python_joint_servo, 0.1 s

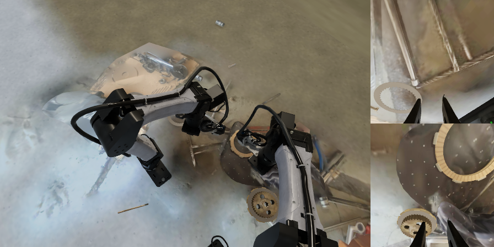R joints 35 109 90 -72 1 -57, 291 -32 111, 0 -1 -100, 100 3 0, 25. L joints -3 79 49 -62 0 51, 204 220 75, -2 0 -100, -81 -58 2, 26. Camera 0 0 812, 24 32 -92, 79 -61 0
right.servo_j([0.604, 1.895, 1.572, -1.260, 0.014, -0.992])
right.gripper.move(0.025)
left.servo_j([-0.058, 1.374, 0.850, -1.077, 0.003, 0.894])
left.gripper.move(0.026)

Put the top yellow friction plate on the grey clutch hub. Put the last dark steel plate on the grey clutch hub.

right.servo_j([0.691, 1.976, 1.680, -1.281, 0.031, -0.924])
right.gripper.move(0.026)
left.servo_j([0.149, 1.342, 0.822, -1.069, -0.007, 1.028])
